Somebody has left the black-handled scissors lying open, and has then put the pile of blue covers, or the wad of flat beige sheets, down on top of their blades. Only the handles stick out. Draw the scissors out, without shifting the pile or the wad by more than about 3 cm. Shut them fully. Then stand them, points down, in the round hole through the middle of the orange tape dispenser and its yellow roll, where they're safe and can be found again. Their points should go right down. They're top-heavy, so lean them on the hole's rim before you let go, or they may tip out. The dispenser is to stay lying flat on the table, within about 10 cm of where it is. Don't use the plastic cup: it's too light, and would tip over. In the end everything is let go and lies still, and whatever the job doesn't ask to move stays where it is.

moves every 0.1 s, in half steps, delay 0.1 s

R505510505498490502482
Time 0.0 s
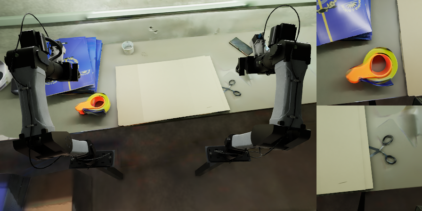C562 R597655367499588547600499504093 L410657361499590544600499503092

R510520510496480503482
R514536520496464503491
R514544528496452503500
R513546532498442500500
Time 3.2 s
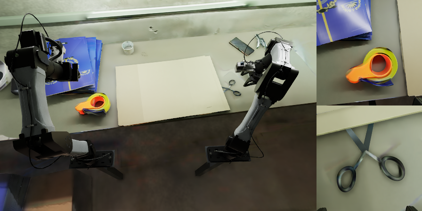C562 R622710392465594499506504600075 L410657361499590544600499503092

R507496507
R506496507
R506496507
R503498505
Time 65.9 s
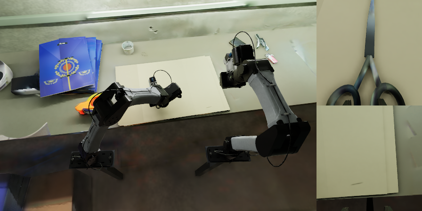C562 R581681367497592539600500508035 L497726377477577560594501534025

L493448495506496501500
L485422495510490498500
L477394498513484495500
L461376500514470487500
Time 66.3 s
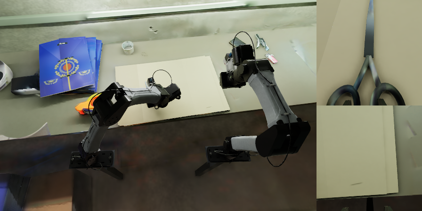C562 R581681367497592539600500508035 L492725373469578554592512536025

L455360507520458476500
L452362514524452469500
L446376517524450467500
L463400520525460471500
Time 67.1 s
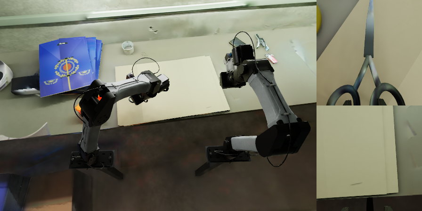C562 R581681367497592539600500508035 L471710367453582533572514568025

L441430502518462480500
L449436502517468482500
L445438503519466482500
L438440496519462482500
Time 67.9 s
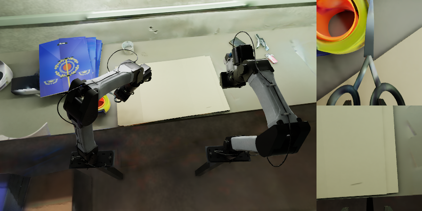C562 R581681367497592539600500508035 L452703363451586513543511590025

L464452501520478488500
L470456504520482490500
L472460504519484492500
L468460504519484492500
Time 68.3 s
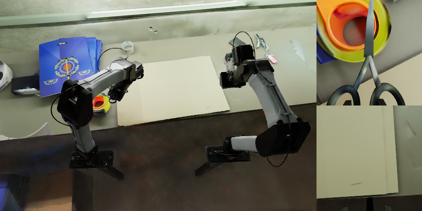C562 R581681367497592539600500508035 L446702361452588506532510594025

L471460506521486492500
L475460505521490494500
L477460507521490494500
L477462507519490494500
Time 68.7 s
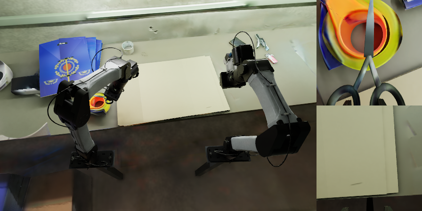C562 R581681367497592539600500508035 L442701360453588502524510596025

L477462507519490494500
L481462508520492496500
L487462509520496496500
L490462510520498496500
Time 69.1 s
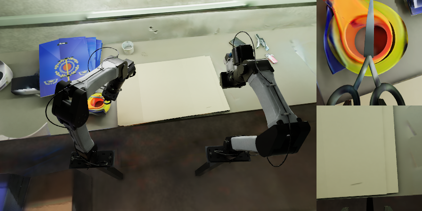C562 R581681367497592539600500508035 L440701360454589500520510597025

L492462510520498498500
L492462510520498498500
L492462512522500498500
L492466512518500498500
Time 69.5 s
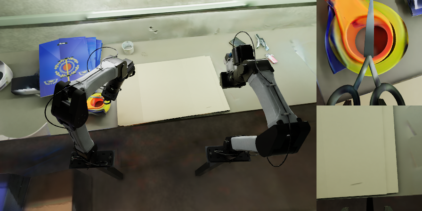C562 R581681367497592539600500508035 L440700360455589501520509598025

L492476510515500501500
L494490509509500502500
L498496509
L499498504
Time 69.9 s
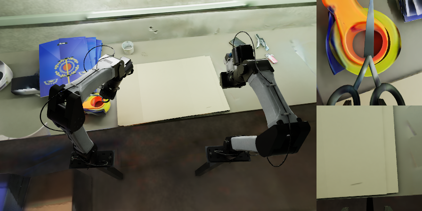C562 R581681367497592539600500508035 L439697360455589506520503598025

hold
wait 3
L509498494498500492500
L518496488497500484500
L527496480494502473500
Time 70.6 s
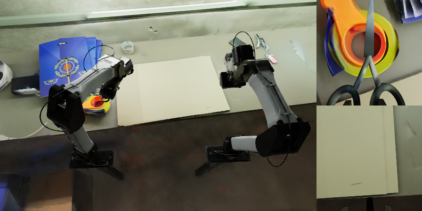C562 R581681367497592538600500508035 L439696360455589507520502598025

L534498475490502463500
L528502478490504469500
L527508480487506466500
L525512481484506462500
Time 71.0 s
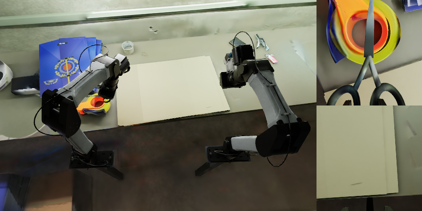C562 R581681367497592538600500508035 L441694359468594507518499598025

L517512482483506457500
L516512487484508452500
L512514489485510458500
L512516489487512464500
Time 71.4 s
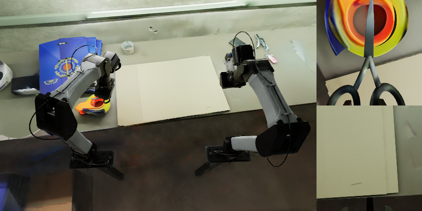C562 R581681367497592538600500508035 L440695358485599503515499599025

L513514491488512470500
L509512494490512471500
L511510494493512475500
L513508493494510481500
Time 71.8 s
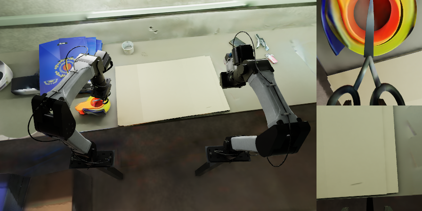C562 R581681367497592538600500508035 L439697358498600499516501599025

L517504493495510485500
L517502494496508489500
L515502495496506491500
L515502495496506491500
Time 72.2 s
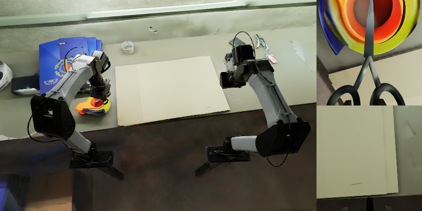C562 R581681367497592538600500508035 L439697358501600498518502598025

L513502495496506493500
L512502498497504495500
L508502498
L504502499
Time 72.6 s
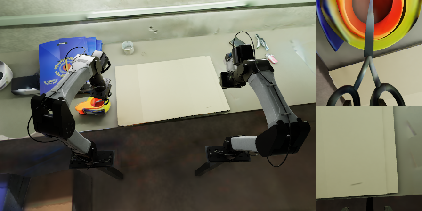C562 R581681367497592538600500508035 L440697357504600498520502598025

hold
hold
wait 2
L496508503499500494500
L493512504498500490500
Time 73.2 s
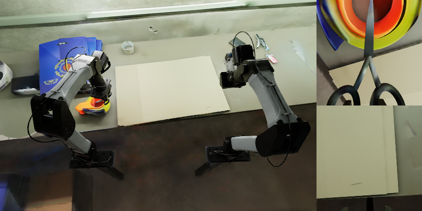C562 R581681367497592538600500508035 L440697357505600497520502598025

L488520500495500487500
L487526498495502485500
L491528498495502487500
L495528497496502489500
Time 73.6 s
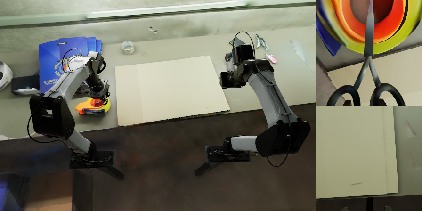C562 R581681367497592538600500508035 L438699358511599497519501598025

L497528496494502493500
L497528496495502497500
L496526499
L494526499498500502500
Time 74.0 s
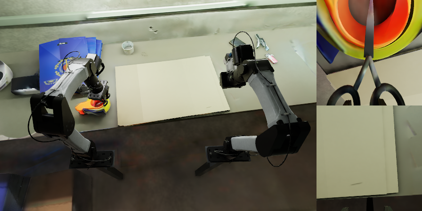C562 R581681367497592538600500508035 L438703358514599496520501598025

L494520499
L493518497497500505500
L493518497499500506500
L491520498499500506500
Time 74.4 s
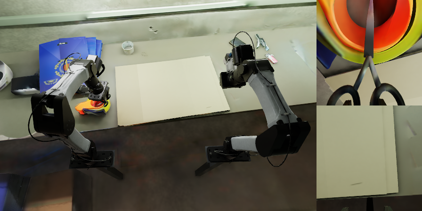C562 R581681367497592538600500508035 L438705358514599496521501598025

L491520496498498509500
L489516498498498509500
L489512498499498506500
L491512498499498506500
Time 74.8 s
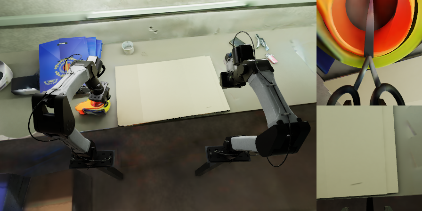C562 R581681367497592538600500508035 L437706358514599496521501598025

L491510498499498506500
L491508498499498506500
L491508498499498506500
L493506497
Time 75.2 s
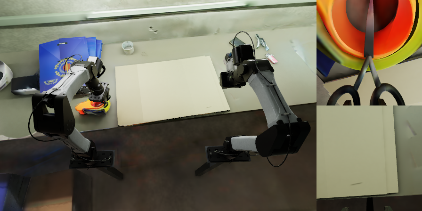C562 R581681367497592538600500508035 L437707358513599496521501598025

L496504499
hold
hold
hold
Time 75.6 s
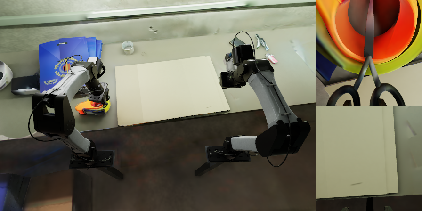C562 R581681367497592538600500508035 L436708358511599496520502598025

hold
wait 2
L498502500
L498504500
L496504501
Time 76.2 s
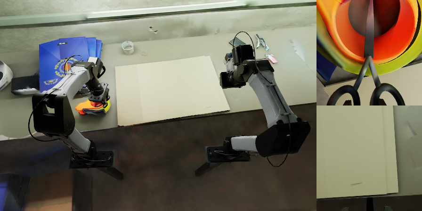C562 R581681367497592538600500508034 L436708358511599496520502598025

L496504501
L496504501
L496504501
L496504501
L496504501
L498504498
L498504498
L498504498
L498504498
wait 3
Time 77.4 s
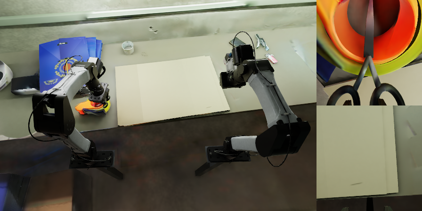C562 R581681367497592538600500508034 L436708358511599496520501598025

L494502499
L492504502
L492504502498500502514
L494502499498500502507
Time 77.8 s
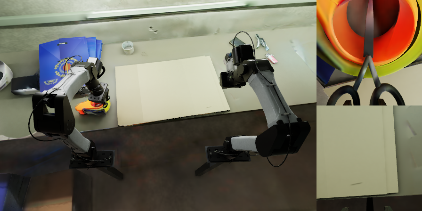C562 R581681367497592538600500508034 L436709358511599496520502598027

L498496500
L500490502
L500488502
L500488502
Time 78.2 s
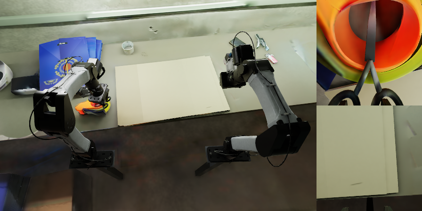C562 R581681367497592538600500508034 L435710358511599494521503598032

L501490504
L497482507505500505500
L495476505506500509500
L489462508508500521500
L490450510512500528500
L493432516518498537500
L495420513519496545500
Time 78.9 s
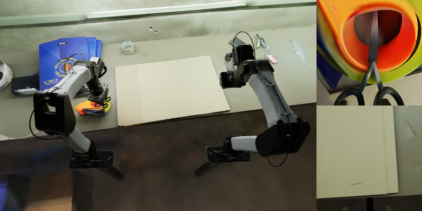C562 R581681367497592538600500508034 L434707358500600494522506597032

L500408512522494549500
L505404513524494550500
L503428516522492536500
L497458517518490521500
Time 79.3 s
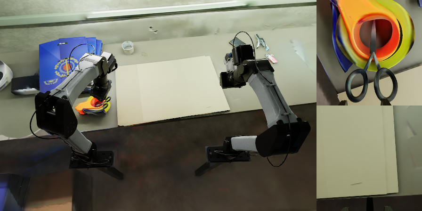C562 R581681367497592538600500508034 L435693358474597502524505597032

L492482512510490510500
L497490507505494505500
L501490506505496503500
L503492504
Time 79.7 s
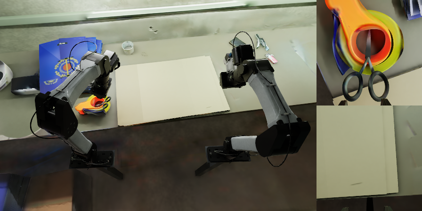C562 R581681367497592538600500508034 L434692359470595504521502598032

L505492503
L504496501
L502498502
hold
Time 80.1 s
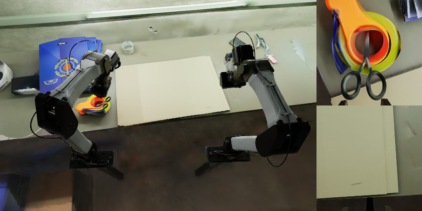C562 R581681367497592538600500508034 L434691359469595505520501598032

hold
hold
hold
hold
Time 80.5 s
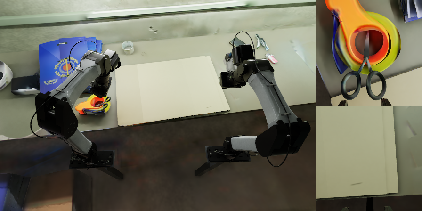C562 R581681367497592538600500508034 L434691359469595505520501598032

hold
hold
hold
hold
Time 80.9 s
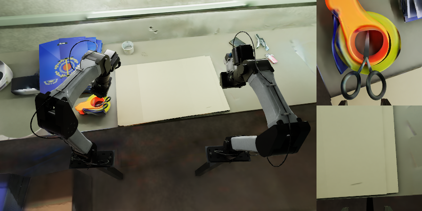C562 R581681367497592538600500508034 L434691359469595505520501598032

hold
hold
hold
hold
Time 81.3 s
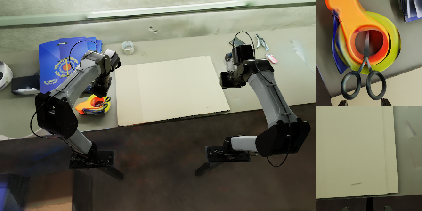C562 R581681367497592538600500508034 L434691359469595505520501598032

done
